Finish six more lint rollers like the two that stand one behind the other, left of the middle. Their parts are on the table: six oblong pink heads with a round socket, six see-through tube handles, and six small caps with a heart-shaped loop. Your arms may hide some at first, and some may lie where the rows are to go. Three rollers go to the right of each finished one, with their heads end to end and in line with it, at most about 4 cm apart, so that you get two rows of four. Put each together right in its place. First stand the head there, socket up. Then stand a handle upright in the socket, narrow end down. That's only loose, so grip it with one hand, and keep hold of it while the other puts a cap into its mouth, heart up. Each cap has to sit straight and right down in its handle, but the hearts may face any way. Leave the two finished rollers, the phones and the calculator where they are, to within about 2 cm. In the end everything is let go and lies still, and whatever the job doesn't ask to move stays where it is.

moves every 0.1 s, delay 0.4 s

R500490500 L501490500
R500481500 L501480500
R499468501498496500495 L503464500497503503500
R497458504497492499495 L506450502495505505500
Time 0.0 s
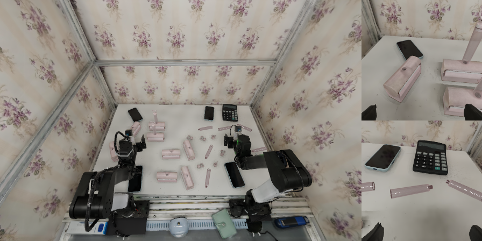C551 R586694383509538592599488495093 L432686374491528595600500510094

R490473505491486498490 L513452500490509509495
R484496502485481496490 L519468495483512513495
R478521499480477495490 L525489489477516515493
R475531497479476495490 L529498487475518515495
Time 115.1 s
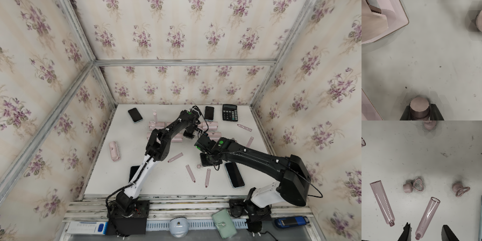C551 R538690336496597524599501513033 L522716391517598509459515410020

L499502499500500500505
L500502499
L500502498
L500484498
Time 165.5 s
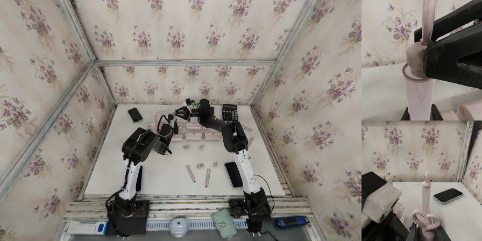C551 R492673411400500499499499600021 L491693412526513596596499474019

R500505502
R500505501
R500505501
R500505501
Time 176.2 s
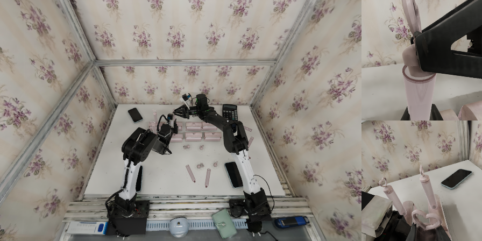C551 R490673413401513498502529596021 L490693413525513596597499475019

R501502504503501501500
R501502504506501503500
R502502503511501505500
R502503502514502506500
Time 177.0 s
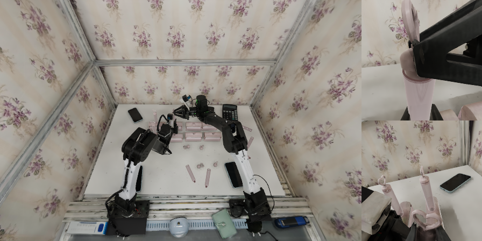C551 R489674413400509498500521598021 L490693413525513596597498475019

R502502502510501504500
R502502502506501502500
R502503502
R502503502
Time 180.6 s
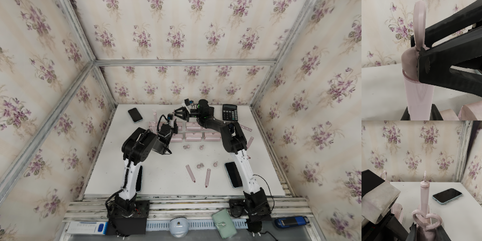C551 R490674412400500500500498600021 L490694413525514596597499474025

R500502498 L499480505508498497500
R500503498 L499480505507498497500
R500504498 L499481505507499497500
R500505498498499501500 L499471504508499496500
R500505499 L499461504509499495500
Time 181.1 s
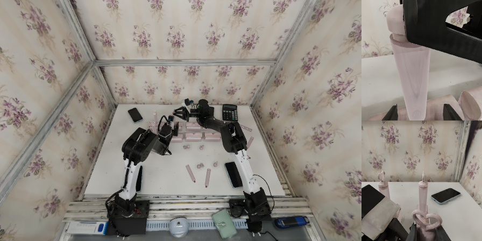C551 R490674412400500501501498600021 L491698411527520594596500473049

R500505499498499501500 L499459503509498496500
R500505499497499501500 L499456503509498495500
R500505498497499501500 L497458495508499496500
R500504498496499501500 L495464488506499496500
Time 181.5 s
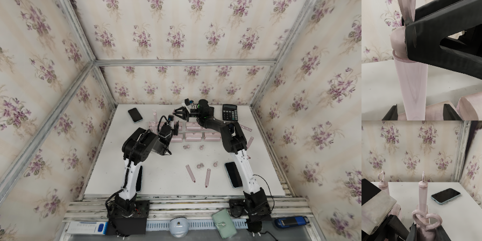C551 R490674412400499501501498600021 L491695412527516595596500473049

R500503498497499500500 L493472480504499497500
R500502498 L491481474
R501503499498499500530 L491483467501499500500
R501503499498499500530 L490481460
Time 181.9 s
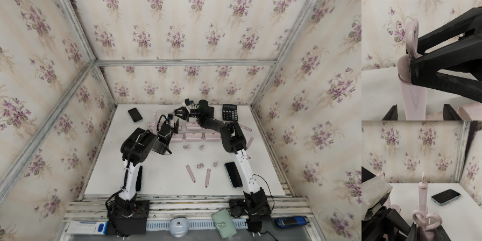C551 R490674412400498501501499600021 L491689412527511596596499473049

R500502498499499500519 L492480470
R500492497 L506478474502502500500
R500471498507499503500 L519481477500505501500
R500462499510499505500 L527486473497507503500
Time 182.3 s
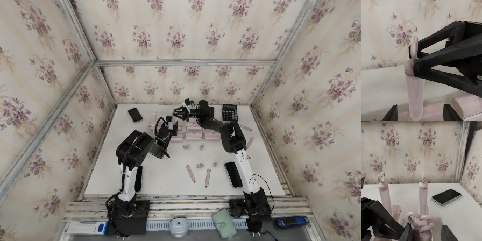C551 R490675412400498501501501600041 L489687403527511596596500473049

R501451498512499505500 L531494471495510504500
R501440497514499506500 L529503471494511504500
R501433496515499506500 L528510472493512505500
R502440496514499506500 L526518468492513506495
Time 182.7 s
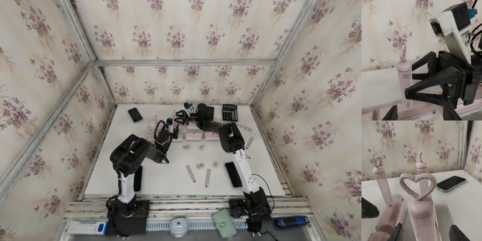C551 R490685412400502501501511599050 L493681395531509595595500469049

R503452497512500505500 L526520466492514506495
R503463498509500504500 L524521463492515506500
R502469498507499503500 L525523466492515505500
R503468497507499503500 L526524468492515505500
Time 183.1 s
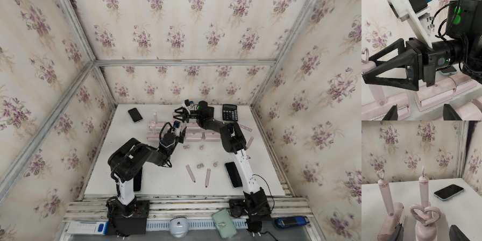C551 R490675412400499501501504600050 L504680387541512590591501459048

R503464496508499503500 L526525470492514505500
R507463496506501500500 L525533471492513505500
R511464496504502496500 L524543473491513506500
R514469496502503494500 L521545476491512507500
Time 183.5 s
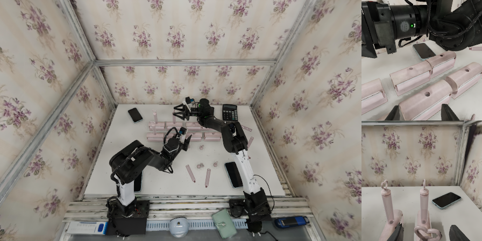C551 R490670412400497501501500600050 L513686378553520583584502446044

R523482492499505488500 L518542480492511505500
R530498490496507484500 L518537484494510503500
R537513486493508480500 L516531490496508502500
R540520484493508479500 L514524495497507501500
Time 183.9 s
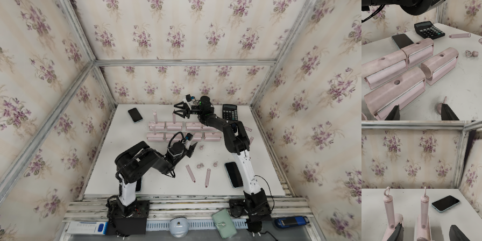C551 R491663411400498501502497600050 L522695369562527573576502435044

R535522483494506481500 L511511499499505499500
R535525481494505482500 L508501500501503498500
R536526478495505482500 L505497500501502498500
R536523477495505483500 L503496500
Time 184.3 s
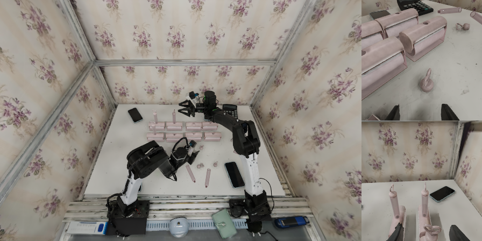C551 R499659408401511508508500600050 L526709364566537565570501429044

R539519476496504482496 L503497500
R541516476496504482500 L503498499
R538515477496503483500 L502499499
R539518475495503482500 L502499500
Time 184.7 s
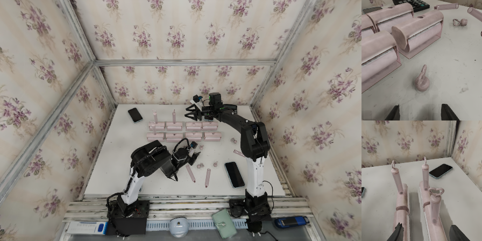C551 R510666403405529513515506599050 L528712364568537564568501427044

R539519474494503481500
R536518474494502483500
R538517474494502482500
R541518473494502482500
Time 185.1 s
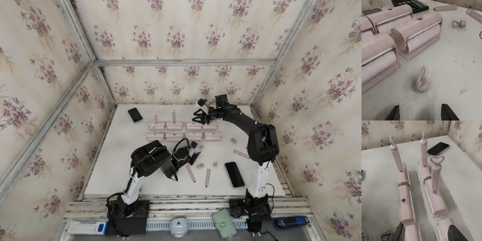C551 R521669398412544517522506597047 L528711364568536563568501427044

R538517474494501483500
R539518472493501482495
R540518472493501482495
R537517472493501483500
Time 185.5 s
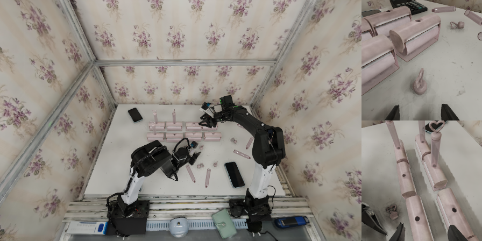C551 R530673394420557519527507596047 L529711364569536563567501426044

R539518471492501483500
R541518471492501482500
R538517472492500483500
R540518471492500483500
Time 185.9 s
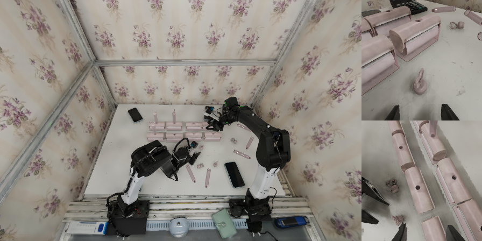C551 R542678388434572518533506594043 L529711364569536563567501426044

R541518470492500482500
R539518470492500483500
R540518470491500483500
R541518470491500483500
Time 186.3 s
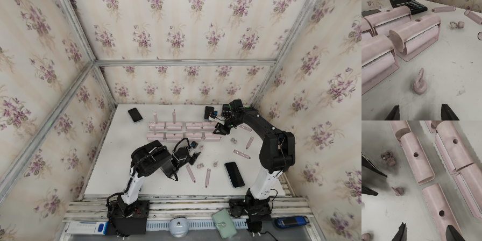C551 R553683383447583517537506593043 L529711364569536563567501426044

R539518471491500484500
R540518470491500483500
R541518470490500482500
R539517471491500483500
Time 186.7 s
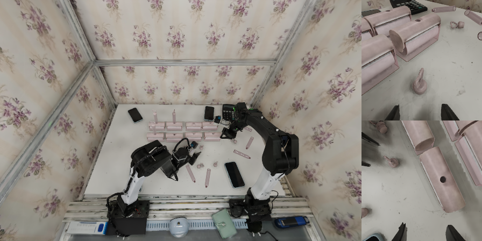C551 R565688378462591513541504591043 L529711364569536563567501426044

R540518470490500483500
R539518470490500484500
R536516472491499485500
R532514474491499486500
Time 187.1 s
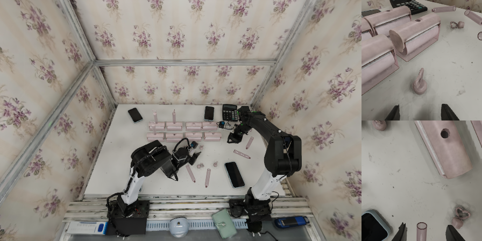C551 R576694373478597509545502589043 L529711364569536563567501426044

R526511478492498488500
R522509481494498490500
R518508482494498492500
R514506483494498494500
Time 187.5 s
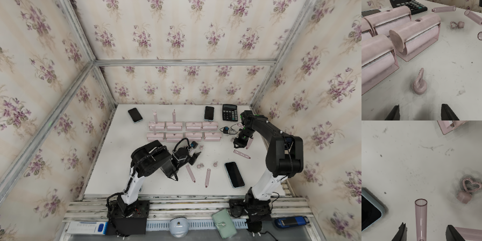C551 R587700367493600503548501588043 L529711364569536563567501426044

R511504485495498496500
R510504486495498496500
R510506485494498496500
R510505485494498496500
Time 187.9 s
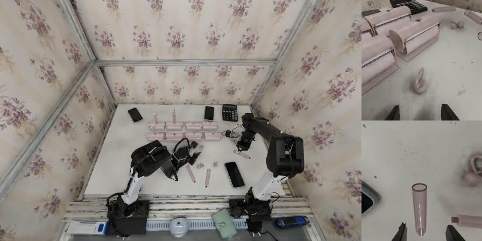C551 R593703364502600500549499587043 L529711364569536563567501426044

R510506484494498496500
R508506484494498497500
R505505485494498498500
R503503487495497499500
